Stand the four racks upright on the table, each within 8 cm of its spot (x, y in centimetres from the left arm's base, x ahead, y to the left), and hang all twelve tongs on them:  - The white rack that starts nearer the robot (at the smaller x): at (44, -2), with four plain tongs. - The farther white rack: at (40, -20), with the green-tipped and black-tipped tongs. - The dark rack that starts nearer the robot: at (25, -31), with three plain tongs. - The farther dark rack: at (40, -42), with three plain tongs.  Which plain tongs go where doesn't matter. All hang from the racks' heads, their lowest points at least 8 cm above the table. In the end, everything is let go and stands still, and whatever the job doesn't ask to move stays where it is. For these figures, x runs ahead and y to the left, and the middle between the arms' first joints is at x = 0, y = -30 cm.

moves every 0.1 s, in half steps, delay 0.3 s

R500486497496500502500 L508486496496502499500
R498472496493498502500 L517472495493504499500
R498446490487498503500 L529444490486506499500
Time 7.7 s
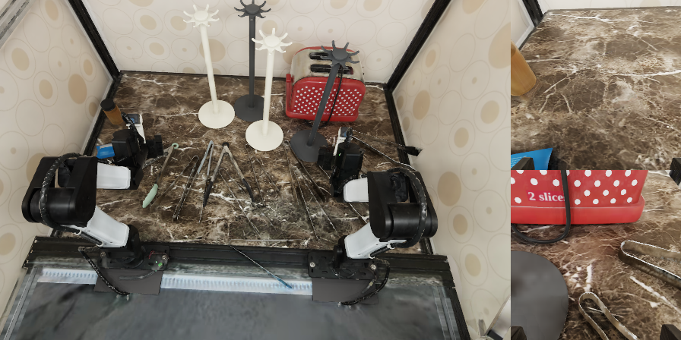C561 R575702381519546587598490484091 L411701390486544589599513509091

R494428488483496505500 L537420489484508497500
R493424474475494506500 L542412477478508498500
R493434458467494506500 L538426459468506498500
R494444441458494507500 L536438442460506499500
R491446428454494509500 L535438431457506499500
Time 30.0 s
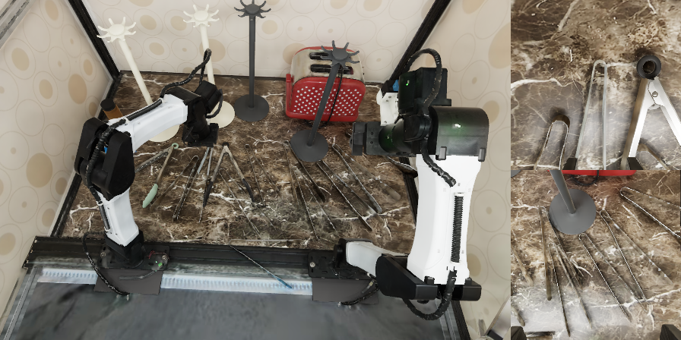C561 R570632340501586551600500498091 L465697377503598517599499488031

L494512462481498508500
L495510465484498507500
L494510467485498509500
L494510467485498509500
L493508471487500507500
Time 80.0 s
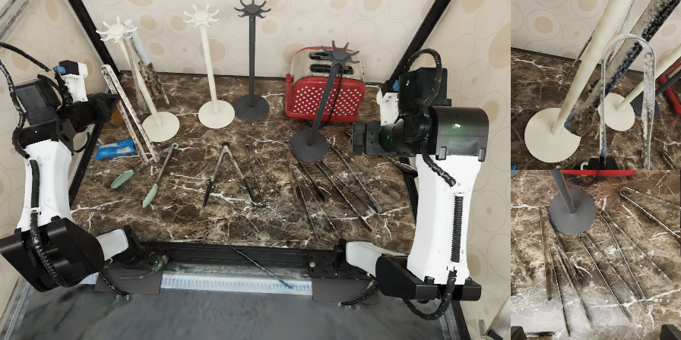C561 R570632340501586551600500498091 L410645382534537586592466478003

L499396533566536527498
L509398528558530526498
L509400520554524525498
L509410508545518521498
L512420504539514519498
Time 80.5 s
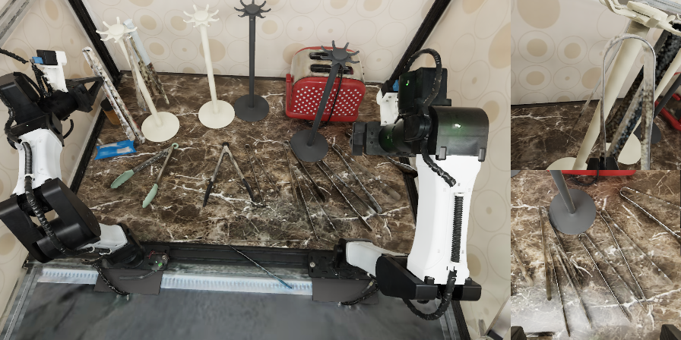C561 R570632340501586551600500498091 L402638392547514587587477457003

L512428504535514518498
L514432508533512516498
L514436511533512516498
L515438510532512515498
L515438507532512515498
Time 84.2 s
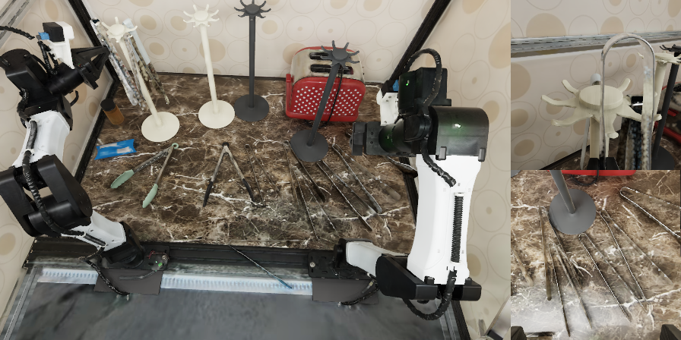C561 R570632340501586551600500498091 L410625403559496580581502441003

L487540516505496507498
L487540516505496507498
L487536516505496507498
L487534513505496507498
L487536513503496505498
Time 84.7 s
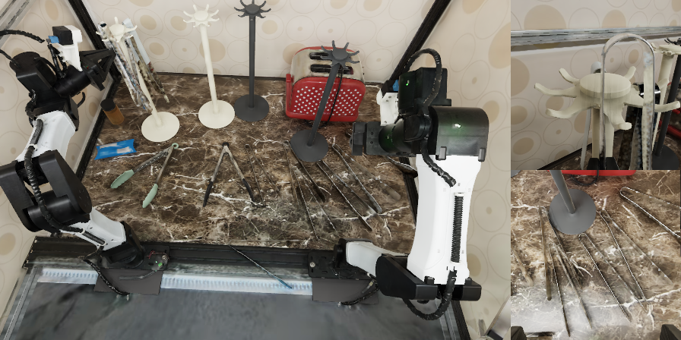C561 R570632340501586551600500498091 L411629405559496581581503441003

L487536513503496505498
L487536513503496505498
L487534513
L487528513
L487522513
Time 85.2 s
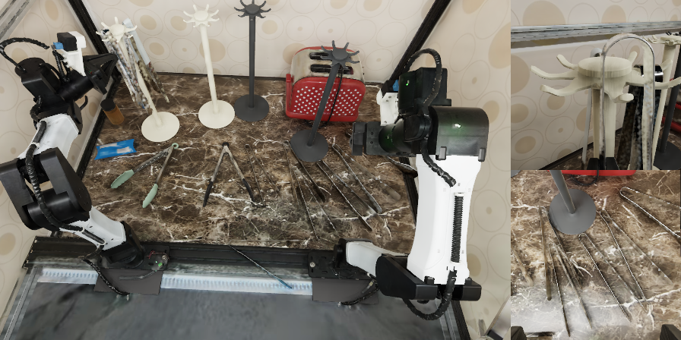C561 R570632340501586551600500498091 L411633406559496581581505441003

L487520513
L488520511
L488520511
L490518510
L492512507
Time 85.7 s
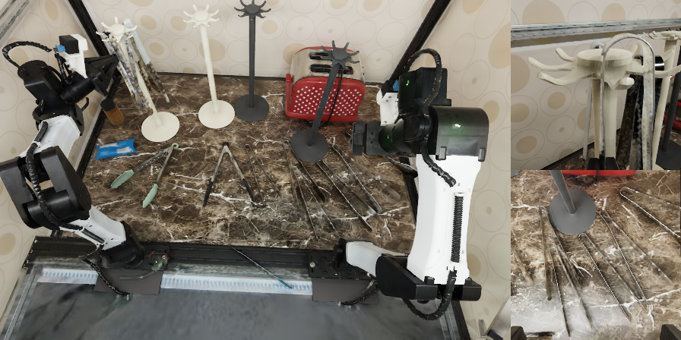C561 R570632340501586551600500498091 L411634406559495581581507441003

L495504503
hold
hold
hold
hold
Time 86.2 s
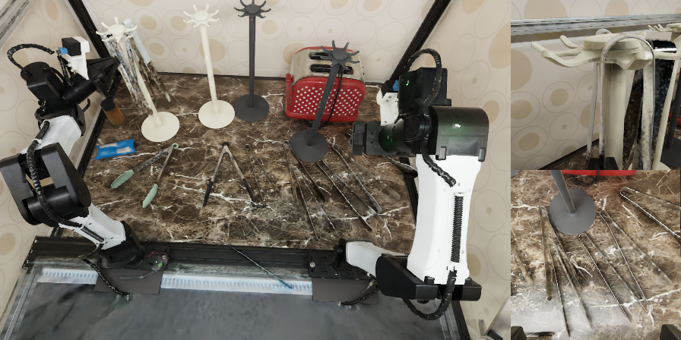C561 R570632340501586551600500498091 L410637407558496581581508442003

L500500500498500499514
L500500500498500499513
L500500500498500499510
hold
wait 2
L506502499495494493500
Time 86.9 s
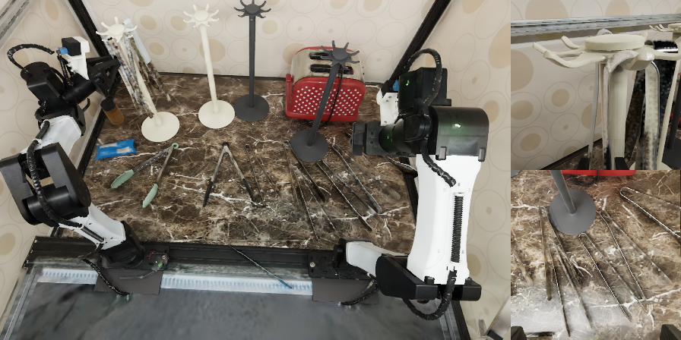C561 R570632340501586551600500498091 L410637407558496582582508443015

L508500499493488489500
L512500494492474491500
L517492488497462495500
L518482484500454497500
L510484488501448498500
L503490493500446500500
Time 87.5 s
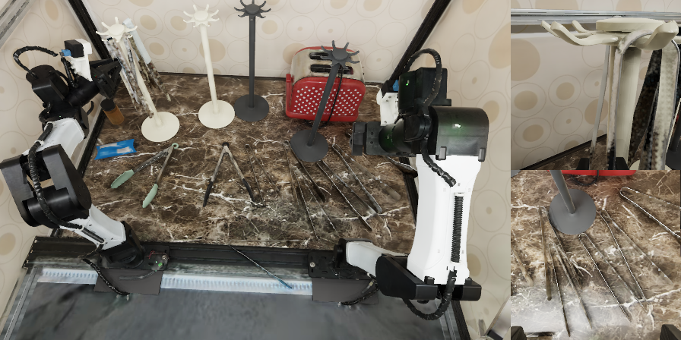C561 R570632340501586551600500498091 L410639408553497585585503447015

L499496494500444500500
L497498495499442502500
L496498492499440502500
L495498493499440502500
L491498492499440502500
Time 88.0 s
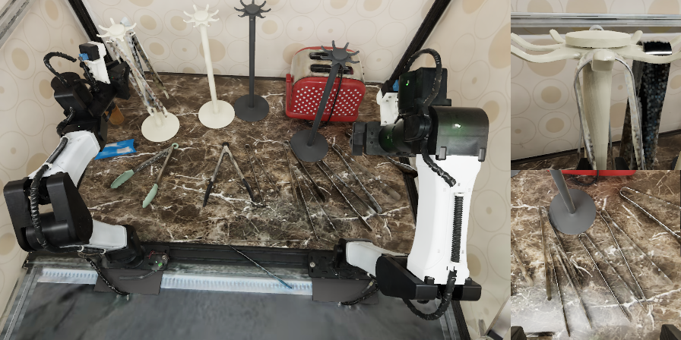C561 R570632340501586551600500498091 L416637406525497597597502475015

L488498493499438502500
L488498493497438500500
L488496496497438500500
L487494500497438500500
L486490502499438502500
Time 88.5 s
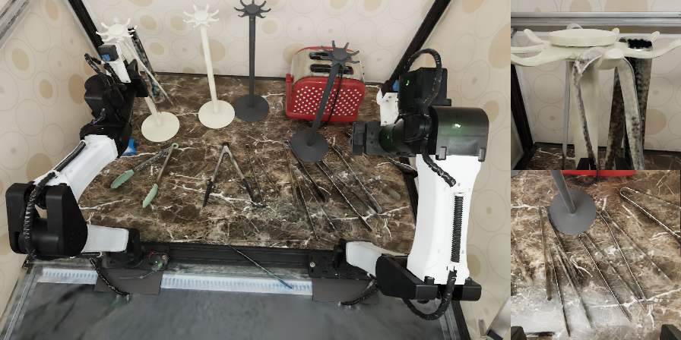C561 R570632340501586551600500498091 L420637407493498600600503507015

L487488500499438502500
L487486500500440500500
L488484498502442501500
L490484497503448500500
L491482495503454500500
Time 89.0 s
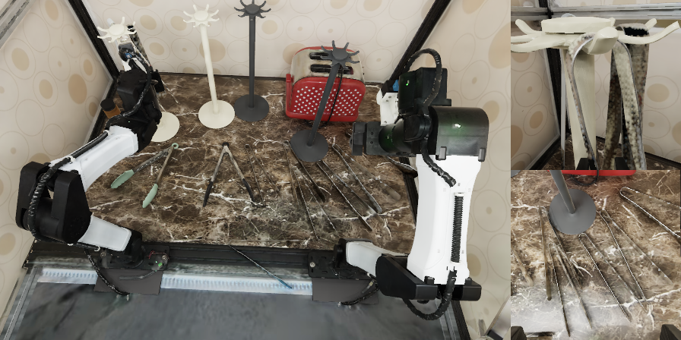C561 R570632340501586551600500498091 L422639409460500592592505540015

L491482492503470500500
L492482491503482500500
L495484491503490500500
L501484496
L504484498
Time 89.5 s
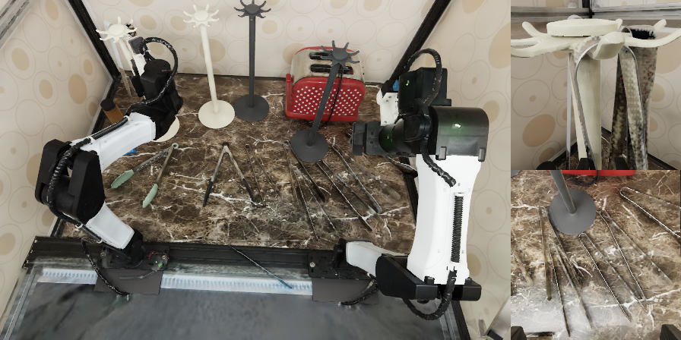C561 R570632340501586551600500498091 L421639410437500578578506563015

L506484502
L506488502
L504496501
hold
hold
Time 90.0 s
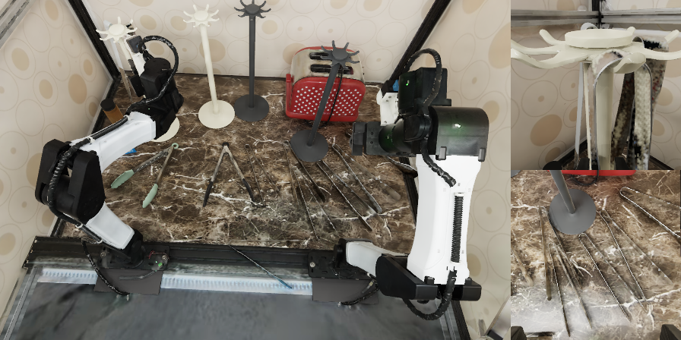C561 R570632340501586551600500498091 L420637409434500575575505566015

hold
hold
L521502486
L542502470
L563510461494506498500
L568520457491508495500
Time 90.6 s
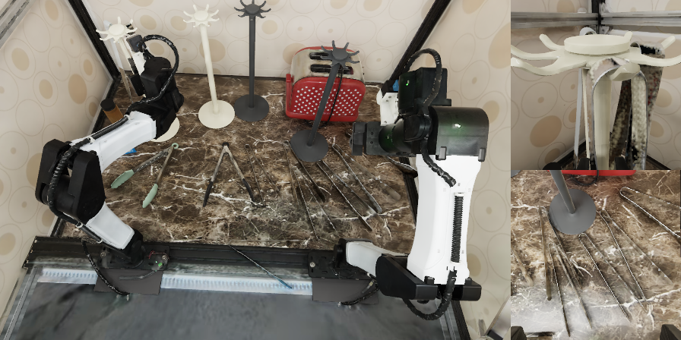C561 R570632340501586551600500498091 L421636409434499575575505566015

L561538462482510491500
L554548464477510487500
L535540472482508488500
L536542475481508485500
L539552477477508484500
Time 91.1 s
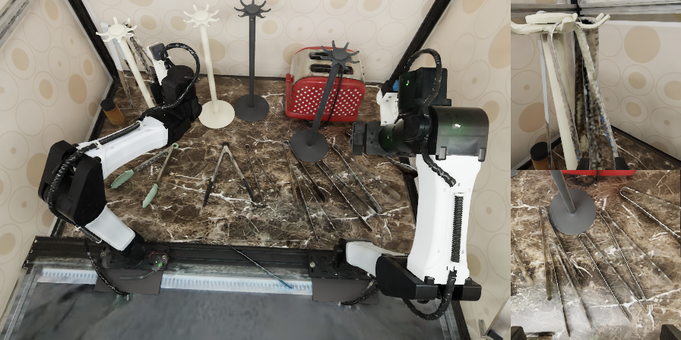C561 R570632340501586551600500498091 L436640404441504580580507559015

L540550479477510484500
L548564479473510483506
L550582479467510484506
L550584479464510484500
L551584472463508483500
